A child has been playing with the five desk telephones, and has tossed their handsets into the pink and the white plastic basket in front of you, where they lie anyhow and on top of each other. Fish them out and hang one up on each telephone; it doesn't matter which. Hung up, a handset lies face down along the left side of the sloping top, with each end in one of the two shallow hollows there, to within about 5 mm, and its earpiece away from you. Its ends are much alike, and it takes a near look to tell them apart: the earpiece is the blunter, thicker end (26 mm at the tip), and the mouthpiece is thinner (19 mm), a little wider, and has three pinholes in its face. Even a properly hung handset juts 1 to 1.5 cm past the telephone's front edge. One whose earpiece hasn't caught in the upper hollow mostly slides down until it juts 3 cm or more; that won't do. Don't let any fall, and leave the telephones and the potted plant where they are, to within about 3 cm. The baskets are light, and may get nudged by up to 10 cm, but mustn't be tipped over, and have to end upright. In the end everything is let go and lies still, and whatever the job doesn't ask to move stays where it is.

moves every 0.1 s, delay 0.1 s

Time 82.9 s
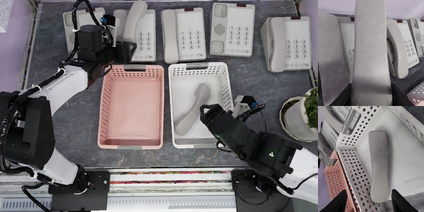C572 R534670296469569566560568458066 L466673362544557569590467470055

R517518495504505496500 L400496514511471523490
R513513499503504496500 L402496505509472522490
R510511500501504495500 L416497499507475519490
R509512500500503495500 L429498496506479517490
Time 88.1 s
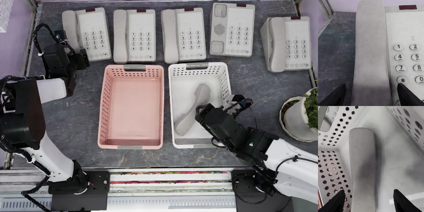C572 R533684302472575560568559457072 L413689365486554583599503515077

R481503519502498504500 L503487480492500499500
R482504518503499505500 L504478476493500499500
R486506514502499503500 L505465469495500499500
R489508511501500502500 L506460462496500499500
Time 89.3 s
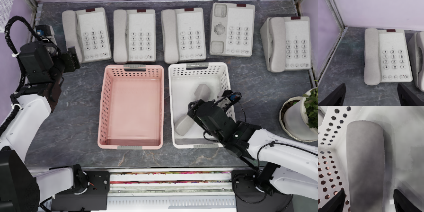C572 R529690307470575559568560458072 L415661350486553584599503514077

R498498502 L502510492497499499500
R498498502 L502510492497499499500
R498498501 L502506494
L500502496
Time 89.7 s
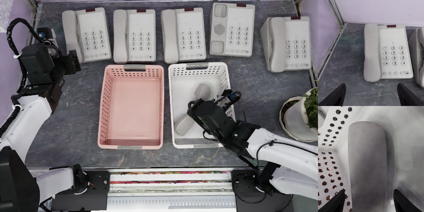C572 R528690307470575559568560458072 L416664348486555582599503514077

L500500498
hold
hold
hold
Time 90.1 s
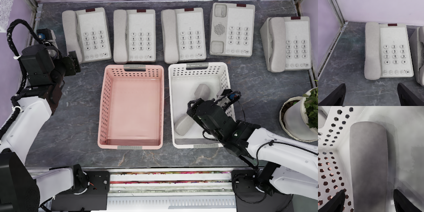C572 R528690307470575559568561458072 L415664347485555582599503516077

hold
hold
hold
R500501499499500499460
R501501500499500499460
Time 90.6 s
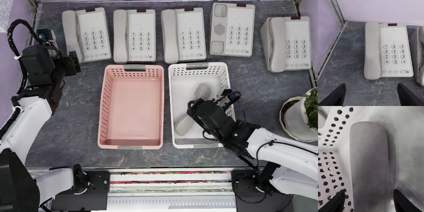C572 R528690307470575559568561458063 L416664347485555582599503516077

R501501499499500499460
R501500499500500500460
R501500499500500500460
R501501499500500500460
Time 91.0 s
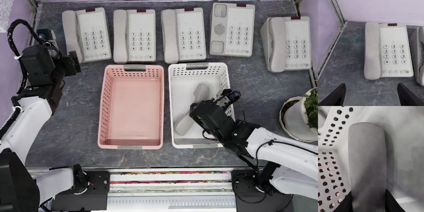C572 R528690307470575559568560458044 L416664347485555582599503516077

R505497497498500498490
R508494495497499497490
R510489494497499496490
R511483495498499497490
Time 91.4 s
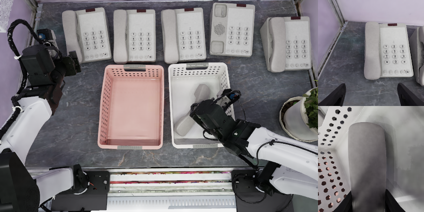C572 R529690307472577557569558457044 L416664347485555582599503516077

R511475496499498496490
R512469497499496496490
R508456512503494492490
R505447526507491489490
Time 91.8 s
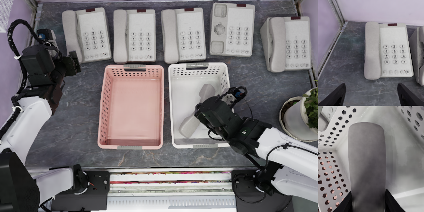C572 R532683306474580555572554456044 L416664347485555582599503516077

R502446543509490484490
R502452552509489480490
R506464557506488476490
R510469559505488473490
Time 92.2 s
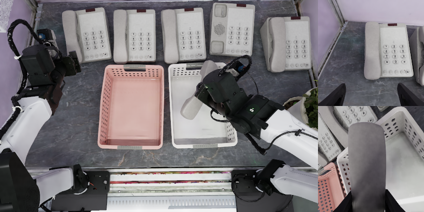C572 R531666320478578559580549465044 L416664347485555582599503516077

R514471562505488473490
R516473564505488473490
R520479566504488472490
R524485568503488472490
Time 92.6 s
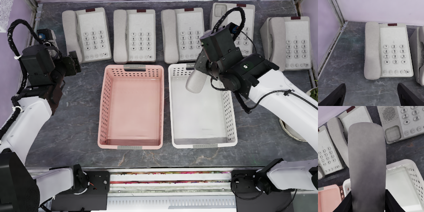C572 R533657341491579560592531474044 L416664347485555582599503516077

R528494571503488472490
R532500573502488473490
R534512571502490476490
R533520570503492479490
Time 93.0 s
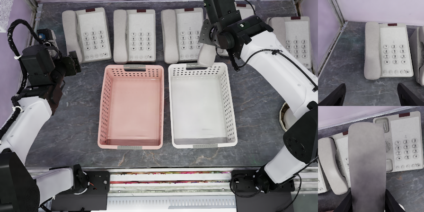C572 R541656364503579561598509483044 L416664347485555582599503516077

R528529557502494483490
R522532549503496488490
R515529536504497492490
R511524528505498495490
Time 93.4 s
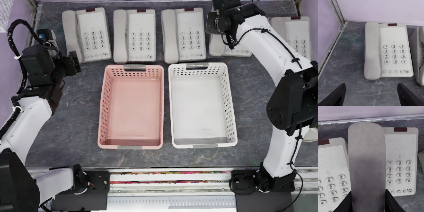C572 R550669380513581558599493488044 L416664347485555582599503516077

R507517521505499496490
R505516515504500497490
R505512510503500497490
R505509507503501497490
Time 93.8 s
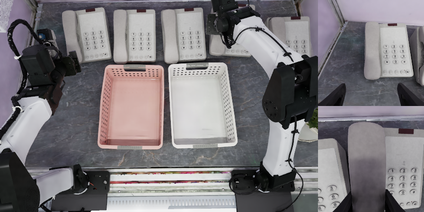C572 R551676384514580558599491490044 L416664347485555582599503516077

R505506505503501498490
R505504505503501498490
R505504505502501498490
R505503505502501498490
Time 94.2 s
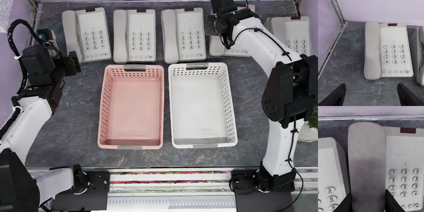C572 R552677384514580559599490490044 L416664347485555582599503516077

R504503504
R503503503
R501503501
R500502500
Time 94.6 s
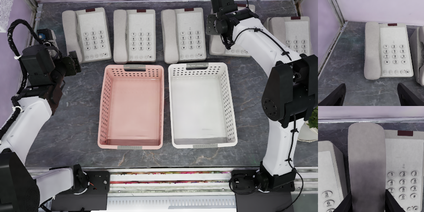C572 R553677386516578560599489489044 L416664347485555582599503516077

hold
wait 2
R503504503501501501490
R506508507
R507511507
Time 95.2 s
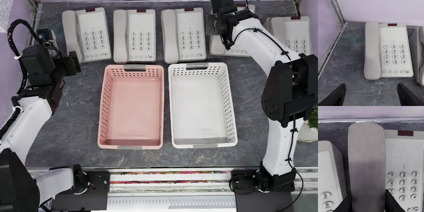C572 R553678386516578560599489488044 L416664347485555582599503516077

R506513507
R502512504500501501490
R499509503
R498506502
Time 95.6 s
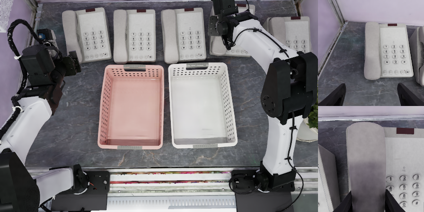C572 R556682388517578560598488487044 L416664347485555582599503516077

R498505501
R498503501
R498502501
R498501501
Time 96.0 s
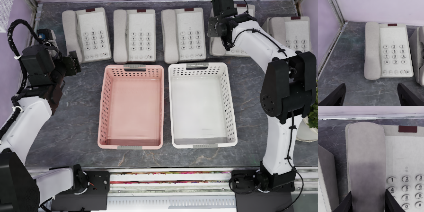C572 R555683388517578560598488487044 L416664347485555582599503516077

R498501501
R498501501
hold
hold
hold
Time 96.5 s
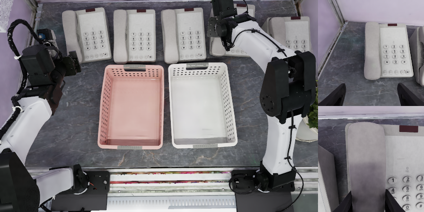C572 R555684388517578560598489487044 L416664347485555582599503516077

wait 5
R497497499
R497494498
R496494497
R497494497
R498495498
R499496499
R499497499
R499498499
R499498499
R499498499
R499498499
R499498499
R499498499
R499498499
R499498499
R499498499
R499498499
hold
hold
hold
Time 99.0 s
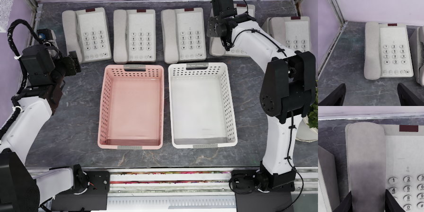C572 R555684388517578560598490486044 L416664347485555582599503516077

hold
R500499500500500499524
R500499500500500499524
R500499500500500499522
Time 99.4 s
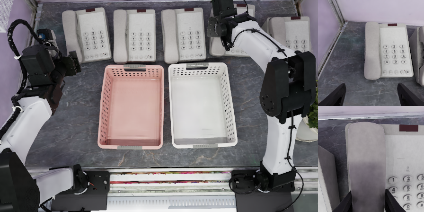C572 R555683388517578560598490486055 L416664347485555582599503516077

hold
R502501499
R502501500
R503494494498501499500
R504488487496501498500
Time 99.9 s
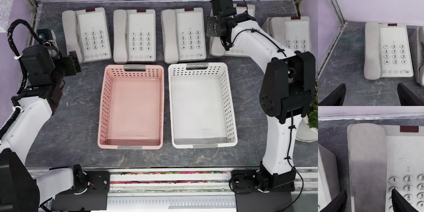C572 R555683388517578560598489486066 L416664347485555582599503516077

R501472481497502498500
R498456478
R492442475503501501500
R490436474506501502500
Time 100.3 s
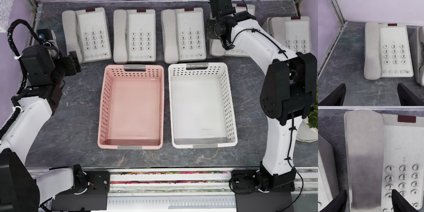C572 R554681382519581555598486486066 L416664347485555582599503516077

R492447477506501502500
R495465478504501501500
R500488483
R504502487
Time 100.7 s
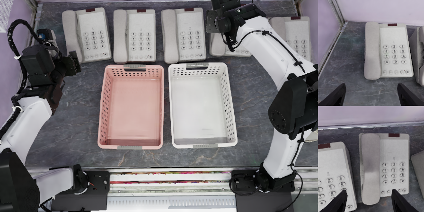C572 R550663378517577562599490486066 L416664347485555582599503516077

R505504491
R505501493
R504500494
R504500494
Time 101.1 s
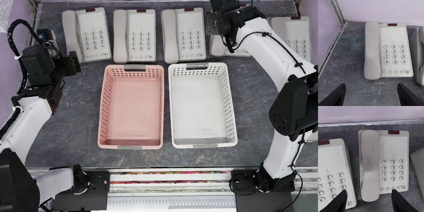C572 R550664376517578561598489486066 L416664347485555582599503516077

R503498496
R502495498
R502494499
R501496500
